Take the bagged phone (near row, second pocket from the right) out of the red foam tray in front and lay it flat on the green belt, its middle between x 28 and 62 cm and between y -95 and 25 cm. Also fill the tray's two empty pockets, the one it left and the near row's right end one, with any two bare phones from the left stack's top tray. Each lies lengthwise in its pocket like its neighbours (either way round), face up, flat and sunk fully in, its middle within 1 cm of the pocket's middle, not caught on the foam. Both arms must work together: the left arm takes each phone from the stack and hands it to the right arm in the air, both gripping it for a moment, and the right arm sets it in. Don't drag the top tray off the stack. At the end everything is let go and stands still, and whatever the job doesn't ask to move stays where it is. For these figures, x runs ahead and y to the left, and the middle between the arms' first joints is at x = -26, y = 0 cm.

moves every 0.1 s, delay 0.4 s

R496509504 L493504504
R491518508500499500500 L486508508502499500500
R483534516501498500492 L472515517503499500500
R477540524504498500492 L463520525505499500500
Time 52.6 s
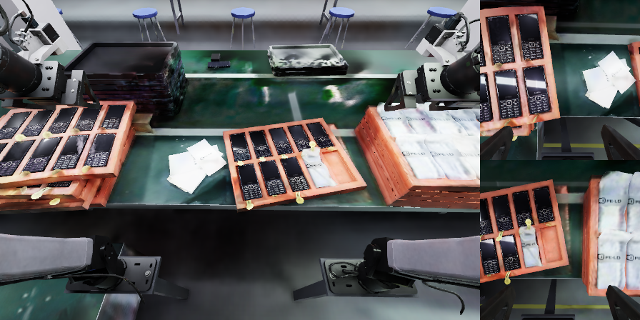C553 R591567336502589545600498499092 L414566337501588547600499500092

R474545531507499499489 L456522534508500500492
R475545537510500498493 L453524539510501500492
R474545541512500498490 L451523542511502501493
R475545544513500499493 L450521544512503501500
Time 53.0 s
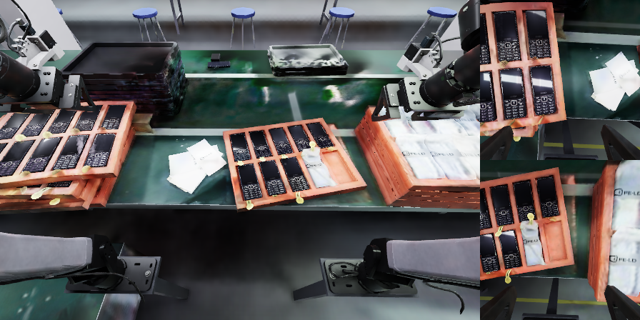C553 R585581338498592538600501504085 L406571339498589546600500505092

R474547547512501499490 L450520544513503502494
R474551548511501499493 L449521544513503502500
R475548547510501499491 L449521543513502502494
R478543545511501500495 L448521543512502502500
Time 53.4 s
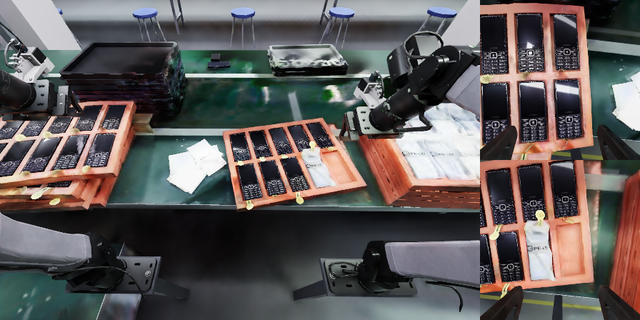C553 R575600344496592539600500509073 L390582348496587549600499510082

R485534543511502500494 L451519540512502502500
R490529539510502500500 L453515539512502502500
R495523534509502500500 L462504534512502503500
R497520530507502500500 L469494530512502503500
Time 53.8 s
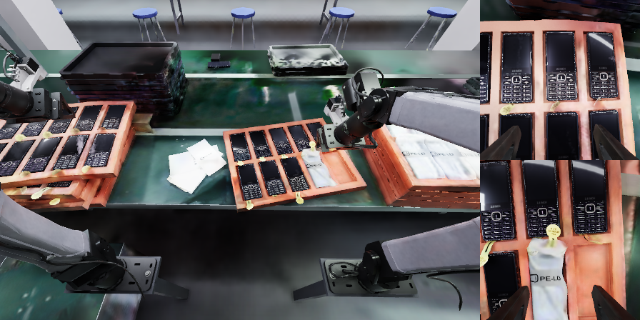C553 R566620354495592540599500512061 L373593359494584554599499512075

R498511521506502499500 L481487522511503503500
R499503515505502499500 L489484516509503502500
R500497510505502499500 L494486511507503502500
R500497508504502499500 L495487510506503501500
